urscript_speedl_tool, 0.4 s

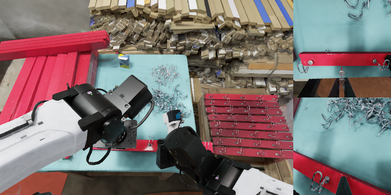R 40 540 138, -43 74 51, 90 35 25, 0. L -74 478 133, 1 99 12, 100 0 -3, 10. Camera 569, 0 88 48, 100 0 0

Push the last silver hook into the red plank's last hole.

speedl(in_tool([0.001, -0.001, 0.000, 0.01, 0.01, 0.00]), a=5) # right
rq_move(254) # right
speedl(in_tool([0.001, 0.000, 0.000, 0.00, 0.02, 0.00]), a=5) # left
rq_move(255) # left
